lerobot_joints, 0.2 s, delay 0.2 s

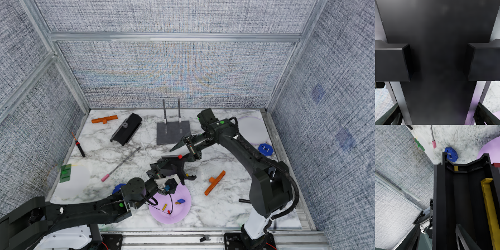R joints 26 99 87 -57 -62 65, 269 -14 239, -22 87 -44, -55 -48 -68, 47. L joints -60 72 23 41 -15 41, 228 1 192, 71 -69 -12, -57 -46 -68, 84. Camera -126 -51 887, 65 -1 -76, -1 -100 1
{"right_j1.pos": 25.6, "right_j2.pos": 99.0, "right_j3.pos": 86.6, "right_j4.pos": -56.7, "right_j5.pos": -62.0, "right_j6.pos": 64.7, "right_grip.pos": 50, "left_j1.pos": -59.9, "left_j2.pos": 72.0, "left_j3.pos": 23.2, "left_j4.pos": 40.8, "left_j5.pos": -15.5, "left_j6.pos": 40.8, "left_grip.pos": 88}

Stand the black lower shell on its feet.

{"right_j1.pos": 28.5, "right_j2.pos": 98.7, "right_j3.pos": 83.8, "right_j4.pos": -48.6, "right_j5.pos": -60.3, "right_j6.pos": 71.8, "right_grip.pos": 49, "left_j1.pos": -59.9, "left_j2.pos": 71.9, "left_j3.pos": 23.2, "left_j4.pos": 40.8, "left_j5.pos": -15.5, "left_j6.pos": 40.9, "left_grip.pos": 45}
